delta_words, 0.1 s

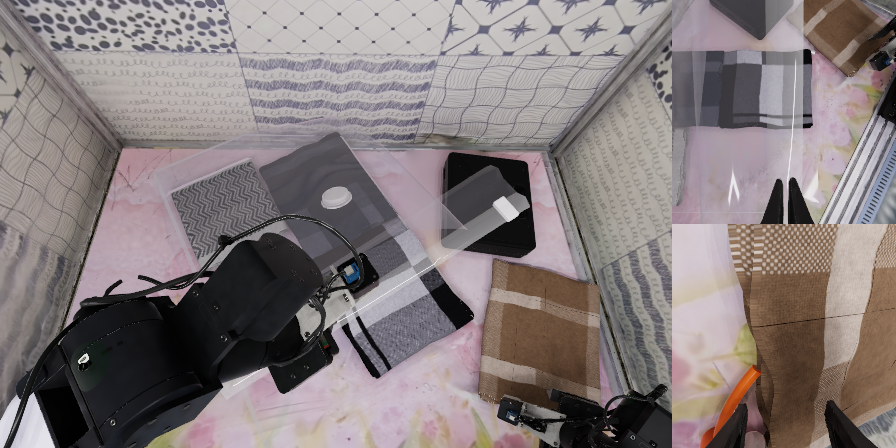R 383 730 -10, 11 93 35, 26 -37 89, 56. L -12 446 89, 48 83 28, 50 0 -87, 3. Camera 766, 0 90 44, 100 0 0

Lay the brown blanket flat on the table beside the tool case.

R left 3 up 36 away 2 tipaway 1 ccw 1 open 1 L right 0 tipaway 0 close 3
